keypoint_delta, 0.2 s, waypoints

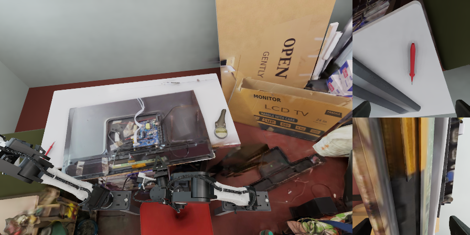R -105 971 284, -22 8 97, 3 -100 9, 86. L -685 896 322, 10 96 26, -96 2 29, 93. Camera 985, -2 88 48, 100 2 0

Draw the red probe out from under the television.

R504498494500516493487500500 L503493498491500500500503498
